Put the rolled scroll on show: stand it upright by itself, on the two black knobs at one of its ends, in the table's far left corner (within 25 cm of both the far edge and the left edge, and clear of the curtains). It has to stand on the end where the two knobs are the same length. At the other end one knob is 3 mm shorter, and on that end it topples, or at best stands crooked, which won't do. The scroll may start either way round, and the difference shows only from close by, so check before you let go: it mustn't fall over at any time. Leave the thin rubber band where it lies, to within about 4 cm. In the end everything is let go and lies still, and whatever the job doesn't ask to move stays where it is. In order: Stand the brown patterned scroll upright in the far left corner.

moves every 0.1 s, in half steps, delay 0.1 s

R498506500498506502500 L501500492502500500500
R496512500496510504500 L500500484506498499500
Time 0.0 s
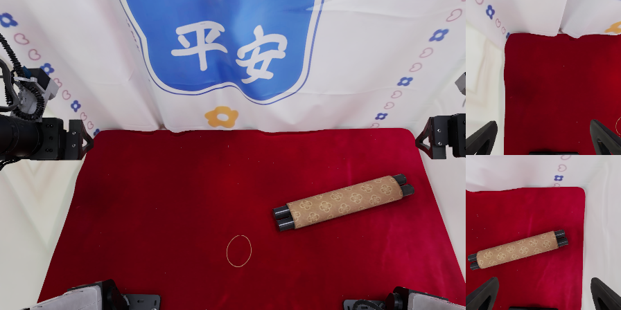C560 R593608318500590544600500499094 L417606320500588547600500499094

R492526503491520509500 L503500470512496501500
R486538503487528511500 L502494460518494500500
R480550506485538513500 L502486456524492502500
R479556508483548514500 L500484456528490501500
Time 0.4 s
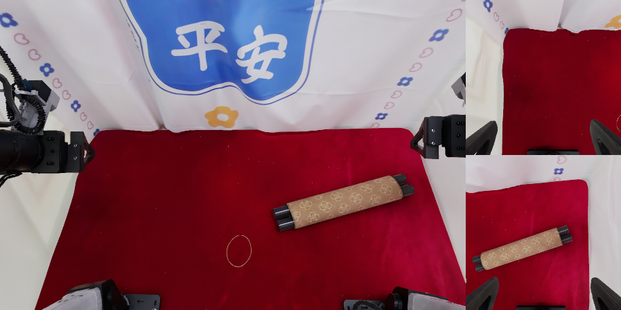C560 R591612317499592540599505491094 L418608315500587549600501499094

R479558510483554514500 L500488458528490499500
R481558512483558514500 L498490458528488499500
R481560508483560512500 L498488462528490499500
R480560506485560511500 L500488462528490499500
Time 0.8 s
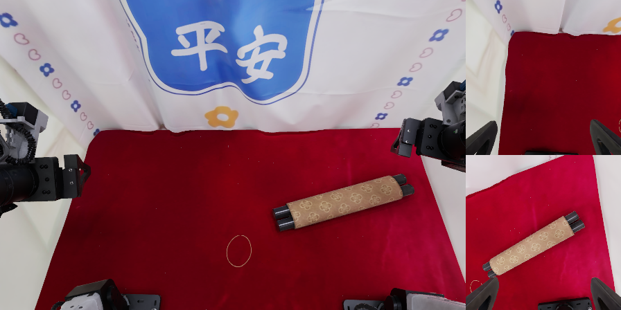C560 R587621318500595530595509469094 L419607305496581558600502503094

R476562504485560511500 L502488462528490497500
R476562504485562509500 L504488461528492497500
R474562504485562507500 L505490463528492495500
R472564503483562508500 L507488465526494496500
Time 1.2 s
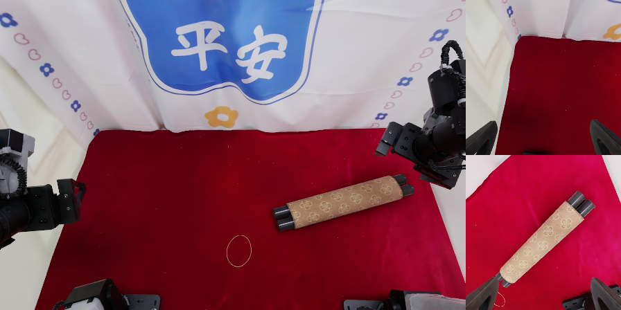C560 R582631318501598521583511445094 L418607296492574567600503509094

R470564499483562508500 L508490475522498496500
R469564495482562506500 L510490481520502498500
R469564493482562504500 L511492493516506499500
R469560491484558503500 L514492501510508499500
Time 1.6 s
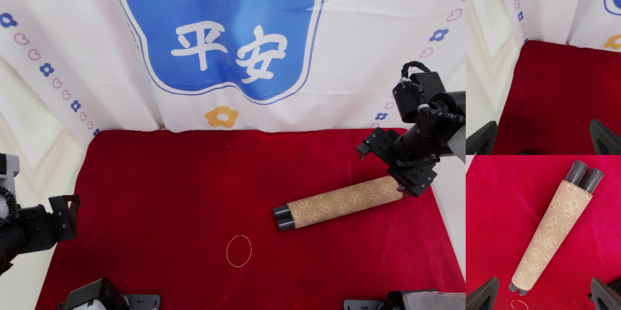C560 R576640317501599511564508424094 L418606290488568573599500516094

R479546492488546501500 L515492507508510499500
R483538492490540501500 L513494505506508499500
R483534492490536501500 L509494505506506499500
R483534488488532501500 L509494505506506499500
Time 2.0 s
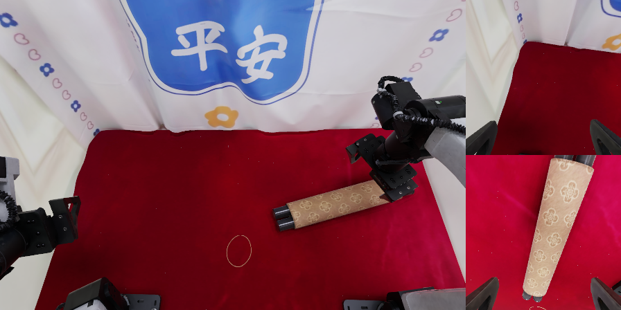C560 R572647317500600507546506411094 L418606290489567574599500515094

R485530487488524501500 L509494505506506499500
R487526487490520501500 L509494505506506499500
R487524487490518501500 L509494505506506499500
R484526483488518501500 L507494505506504499500
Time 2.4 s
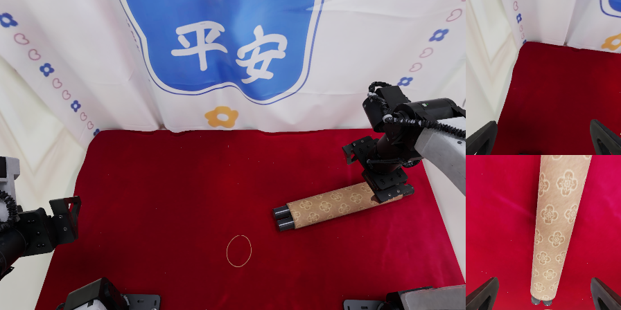C560 R571650318501600505536504407094 L419606290490567574599500514094

R484526483488516501500 L504492504506504501500
R486524483488514501500 L502492504506502501500
R486522483488514501500 L500494504
R488518483490510501500 L500494504
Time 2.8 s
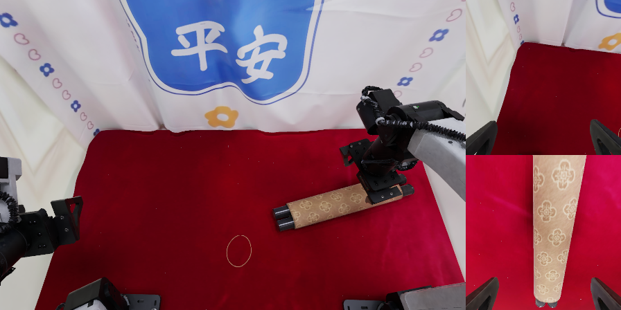C560 R569652317501600503529503404094 L420606290491566574599499513094

R490516483490508501500 L498494504
R494512482490504501500 L498492504
R495510484492502501500 L498492504
R495510484492502501500 L498494504
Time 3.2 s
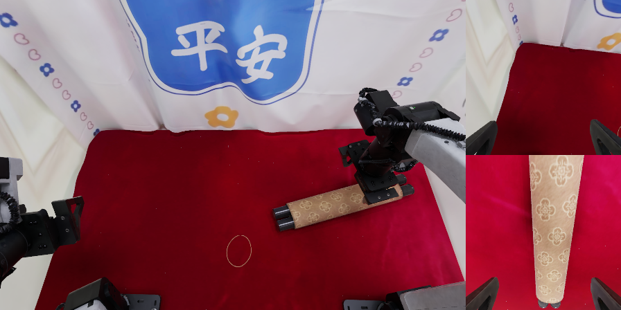C560 R568653317500600502526502404094 L420606290492566575599499512094

R495510484490502501500 L498494504
R494510482490502501500 L496494504
R496510482490502501500 L496494502
R496510482490502499500 L494494503
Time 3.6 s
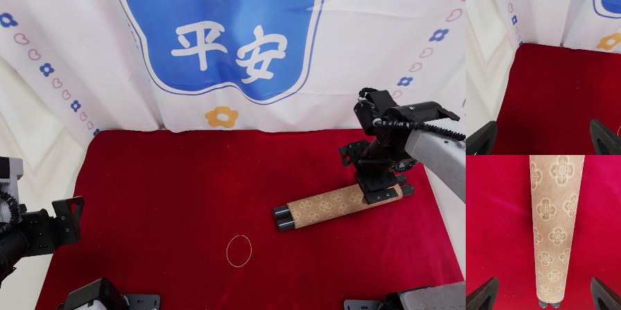C560 R568653317500600503526502404094 L420606290492566575599499512094

R496510482490502499500 L496494502
R496510482490502499500 L496494502
R496510482490500499500 L496494502
R496508482492500499500 L496494502
R499508484492500499500 L496494502
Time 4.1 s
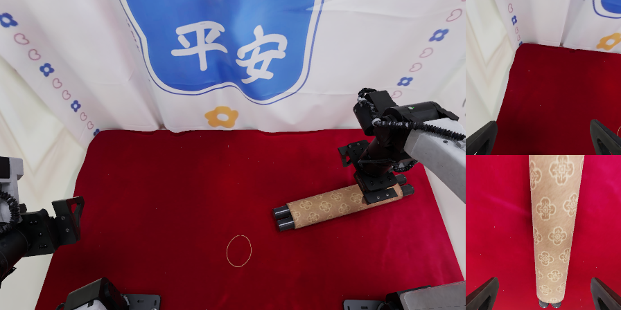C560 R568653317500600502526502403094 L420606290492566575599499511094

R499506484492500501500 L496494502
R499506484492502501500 L496494502
R499506484492502501500 L496494502
R499506484492500499500 L496494502
R499506484492500499500 L496494502
R500506484492500499500 L496494502
R499506484492500499500 L496494502
R499506484492500499500 L496494502
R500506484492500499500 L496494502
R499506484492500499500 L496494502
R499506484492500499500 L496494502
R500528482492500499500 L496494502
R500550480492500499500 L496494502
R500576478492500499500 L496494502
R499580484 L496494502
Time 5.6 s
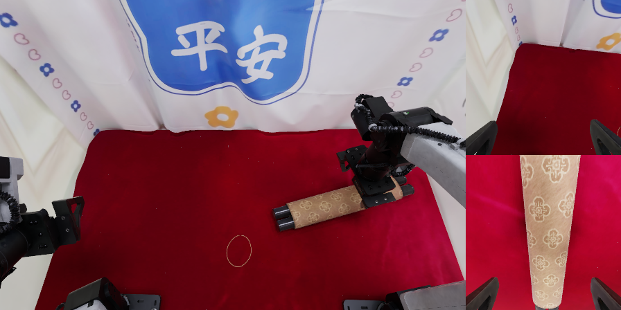C560 R568658315500600499526499403094 L420606290492566575599499511094

R497566494498500500500 L496494502
R494556503 L496496502
R495546507 L498496500
R496544502
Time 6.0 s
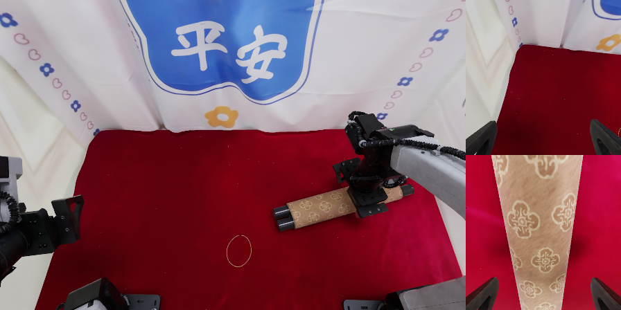C560 R569668313501600497526497403094 L420606291492565576599499511094

R496540498
R496526498
R496522498
R496522496
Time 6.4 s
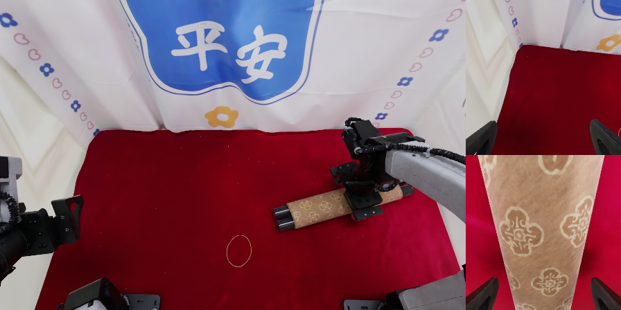C560 R568673314500600499526499403094 L420606291492565576599499511094

R497526492
R497526490
R497520490
R497518490
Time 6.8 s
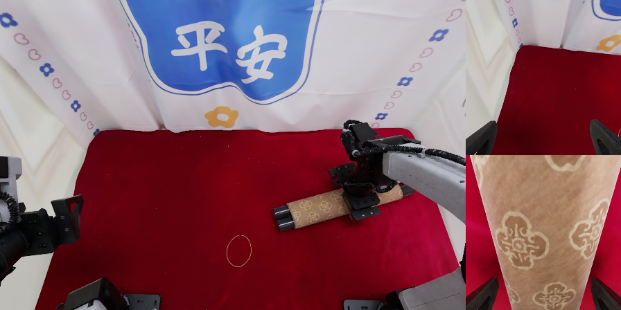C560 R568676315500600499526499403094 L420606291492565576599499511094

R497518490
R499516488
R499512488494500501500
R499508488
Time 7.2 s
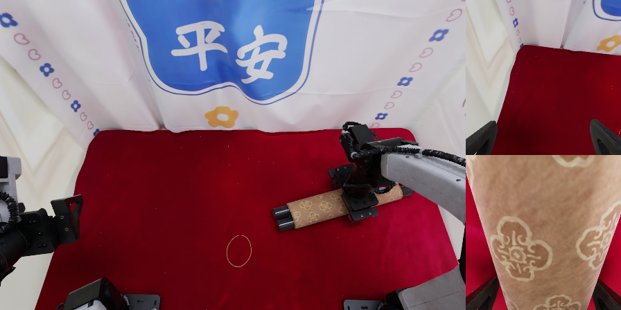C560 R568678315500600500526500403094 L420606291491565576599499512094

R497506488
R499508488494500501500
R499506488494500501500
R499506488494500501500
R499506488494500501500
R499506488494500501500
R499506488494500501500
R499506488
R499504490
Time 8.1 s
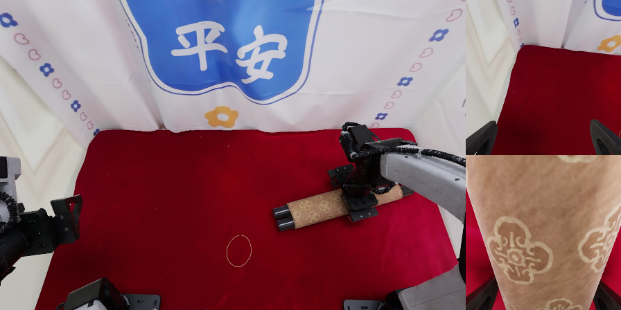C560 R568678315500600499526499403094 L420606291491565576599500512094

R499502490
R499502492
R499502492
R499502492
R499502492
R501502492
R501502492
R499502492
R499500494
R499500494
R499500494
R499500494
R499500494
R499500494498500498460
R499500494498500498460
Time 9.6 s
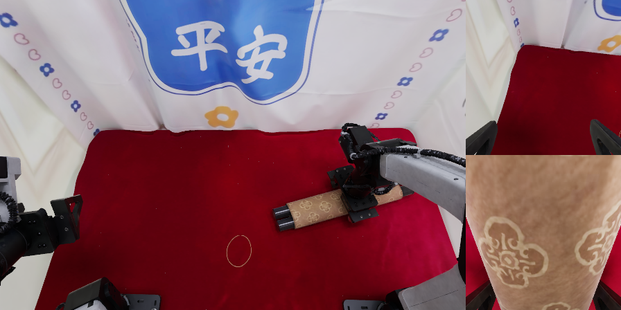C560 R568679314500600499526499403085 L420606291491565576599500512094

R501500494498502498475
R501500494498502498485
R501500494498500498485
R501500494498502498486
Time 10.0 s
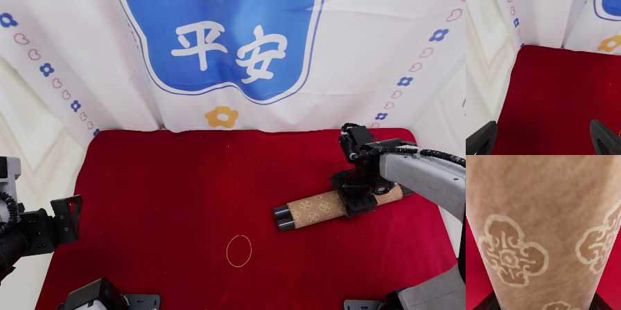C560 R568679314500600499526499403065 L420606291491565576599500512094

R501500494
R501500494
R501500494
R501500494
R501500494
R501500494
R501500494
R501500494
R498486496502498498490
R494472499506496497490
R482450502514488497490
R476428506522482496490
R467404515532478497490
R462394524538474496490
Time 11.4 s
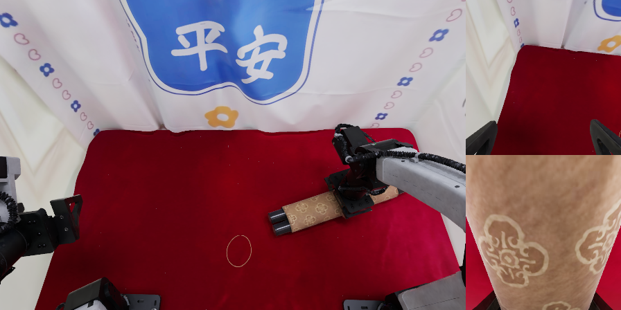C560 R564675313499600502532502405065 L420606291491565576599500512094

R449392531542468496490
R437388538546464496490
R428390543548460497490
R422390546550458497490
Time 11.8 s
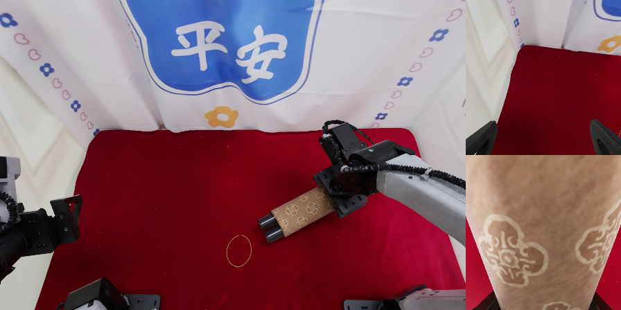C560 R553664314498599516547515413065 L420606291491565576599500512094

R418394546552456499490
R412394548554456501490
R405392553557456505490
R395386560561456508490
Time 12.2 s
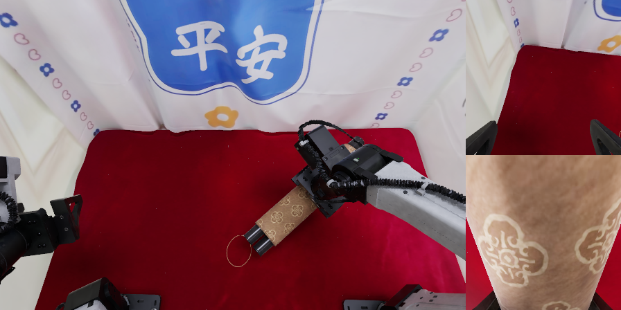C560 R540657314494596527566524429065 L420606291491565576599500512094

R386382565563456510490
R380382566565458512490
R374384566565458512490
R370390566563458512490
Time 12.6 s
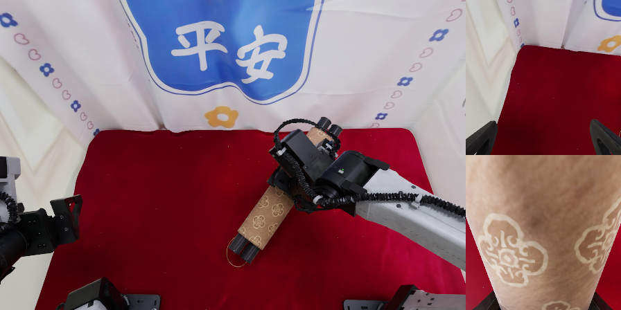C560 R524648315484590541580536451065 L420606291491565576599500512094

R366392567563460510490
R363386565565460512490
R360380565568460514490
R358374566570460516490
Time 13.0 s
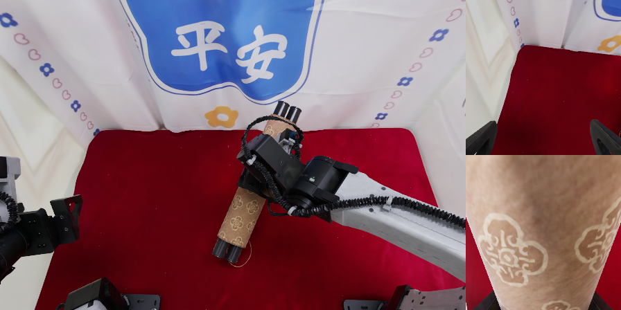C560 R506643318473582550588542478065 L420606291491565576599500512094

R354372570570462518490
R352370570572462519490
R350366570572464519490
R352362568574464521490
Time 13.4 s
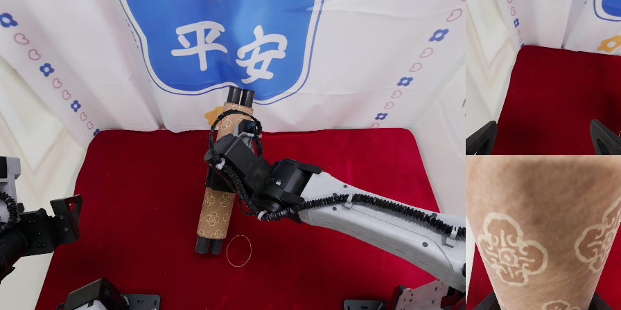C560 R487638322461572558590544506065 L420606291491565576599500512094

R352358568574466523490
R354356566575466525490
R358356566575466525490
R359356561575466527490
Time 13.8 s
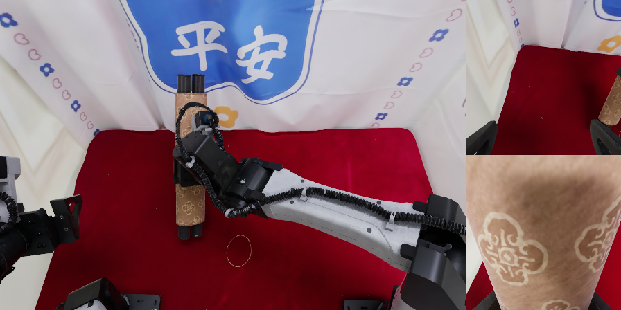C560 R467635328449559562586540533065 L420606291491565576599500512094

R362356553575464529490
R364356545575462531490
R369354536575462533490
R372354530576462535490
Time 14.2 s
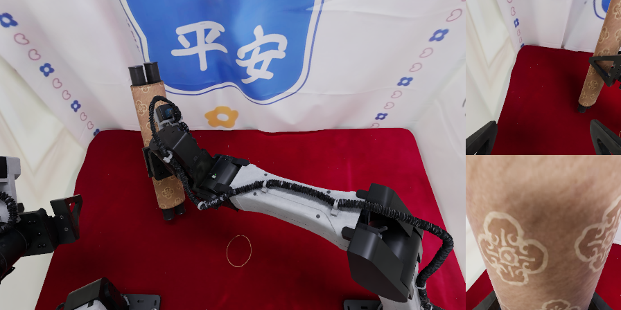C560 R449632335437545563578530555065 L420606291491565576599500512094

R384354523576464535490
R395356516574466535490
R412358508570470536490
R426360503566472536490
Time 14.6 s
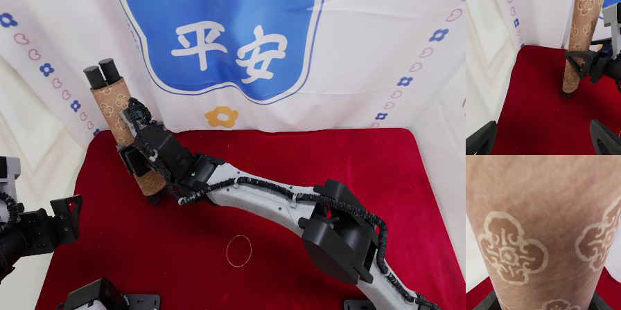C560 R433631339425530559566519573065 L420606291491565576599500512094

R440362500560476537490
R450364499558478537490
R462366498552484537490
R470368497548486536490
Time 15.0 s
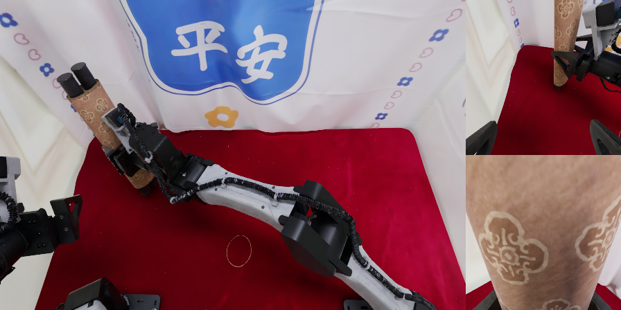C560 R424631339418520554556509582065 L420606291491565576599500512094

R478370498541490534490
R484370498539492534490
R488372499535494535490
R492374499531496535490
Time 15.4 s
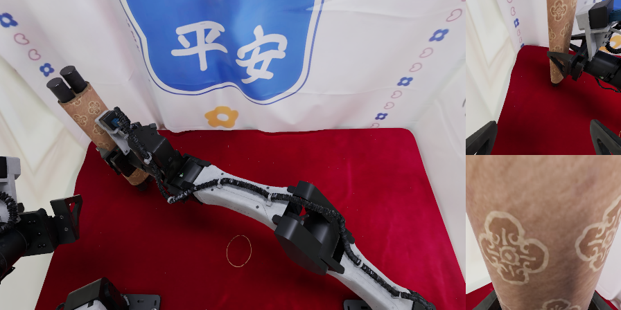C560 R421630339416516551552504585065 L420606291491565576599500512094

R494376499529496533490
R496378498529496533490
R496378500529496533490
R496378500527496534490
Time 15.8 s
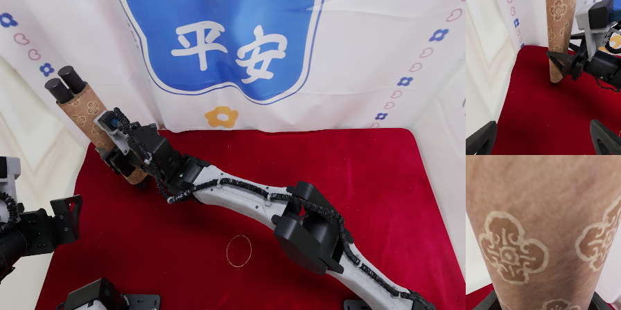C560 R421630339415515551551503586065 L420605291491565576599500512094

R496380500527498534490
R496380500527498532490
R496380502527498532490
R496380502527498532490
R496382500527498532490
R498386502527498532490
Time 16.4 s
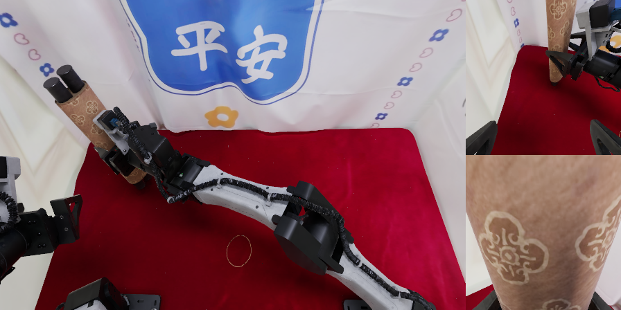C560 R421629339415514550551503586065 L420605291491565576599500512094

R498386502527498532490
R498386500527498532490
R498386500527498532490
R498386502527498532490
R498386500527498532490
R498386500527498532490
R498388500527498532490
R498388500527498532490
R498388500527498532490
R498388500525498530490
R498390500525498530490
R498392500525498530490
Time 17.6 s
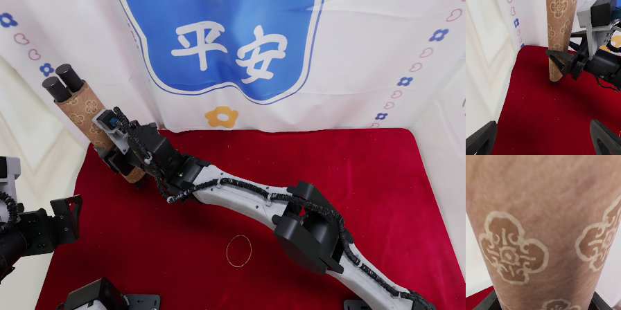C560 R421628339414513550551502586065 L420605291491565576599500512094

R498396500523498530490
R498398500523498528490
R498400500523498528490
R500402502521498528490
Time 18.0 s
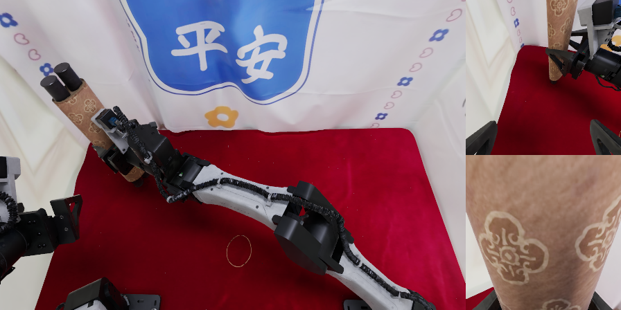C560 R421627339414511550551502586065 L420605291491565576599500512094

R500404502521498528490
R500404500521500528490
R500410502523500530490
R500416502523500532490
R500422502523500532490
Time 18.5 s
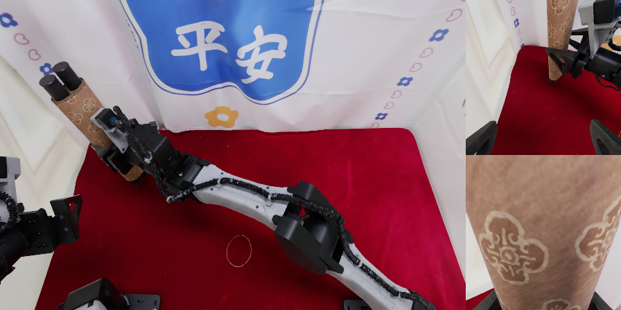C560 R420626339414510550550501586065 L420605291491565576599500512094

R500434502523500530490
R502448502523500528490
R502456500523500526490
R504462500520500524490
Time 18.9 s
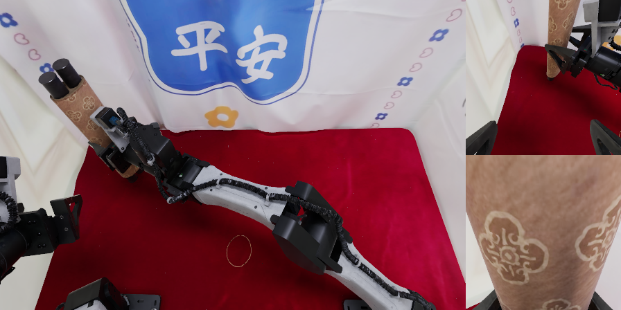C560 R420624339414503550550501586065 L420605291491565576599500512094

R504462500521500526490
R504456500521500526490
R504454500521500526490
R506456499520500524490
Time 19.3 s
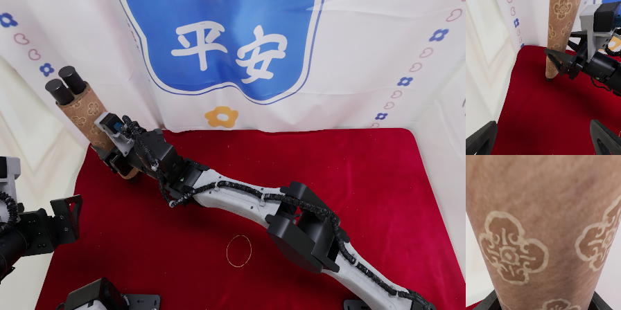C560 R420627339414501550550501586065 L420605291491565576599500512094

R506456497520500522490
R506458497518500518490
R506460499516500517490
R506460499514500517490
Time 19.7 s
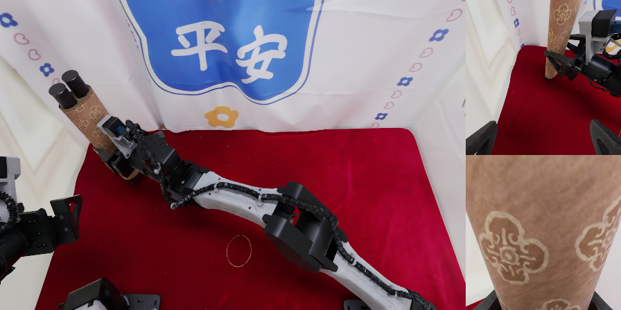C560 R420629339414500550550500586065 L420605291491565576599500512094

R506464499511500515490
R506466499511500513490
R506466499511500513490
R504468500511500513490
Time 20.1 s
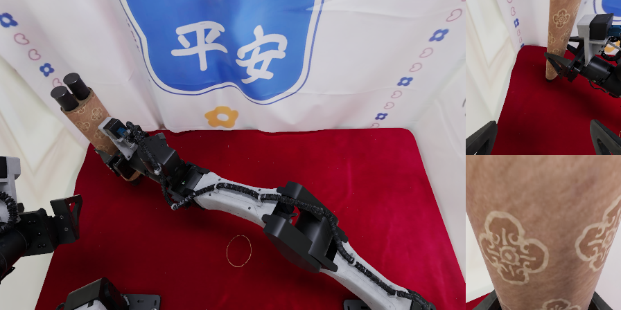C560 R420631339414501550550500586065 L420605291491565576599500512094

R504472500509500511490
R504474500509500511490
R504482500507500509490
R504486500507500507490
R504490500505500506490
R500500500500500500490
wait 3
R500500500500500500530
R500498500500500500530
R500498500502500500520
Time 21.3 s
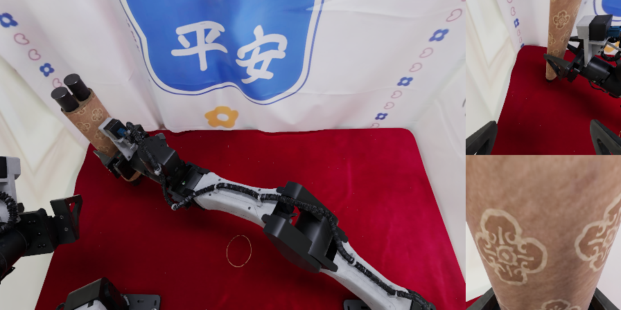C560 R420632339414502550550500586083 L420605291491565576599500512094

R500492500
R500488500
R500486500503500506500
R512482495503500506500
